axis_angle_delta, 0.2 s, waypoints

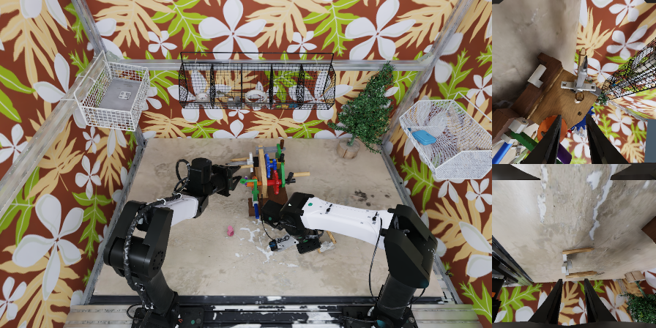R 212 -124 97, 18 -41 -90, 97 22 9, 31. L 435 108 160, 67 -66 -34, 49 5 87, 31. Camera -125 85 874, 64 -1 -77, -1 -100 0

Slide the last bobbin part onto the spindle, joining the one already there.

right position: -1.4 -2.6 -1.1; rotation: -0.81 0.30 0.50 13.3; gripper: 3.2
left position: -0.1 0.0 0.0; rotation: 0.81 -0.16 0.56 0.4; gripper: 3.1
